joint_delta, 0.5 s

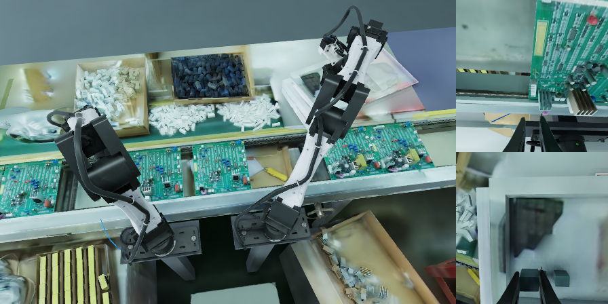R joints -37 132 127 -74 -19 -51, 428 -406 379, 36 16 -92, 30 -95 -5, 18. L joints 28 97 59 -69 -5 22, 176 273 297, -30 -5 -95, 11 -99 2, 13. Camera -202 3 1106, 49 -7 -87, -12 -99 1

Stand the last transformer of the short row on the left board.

R578252174587474399488 L741418543458500401499
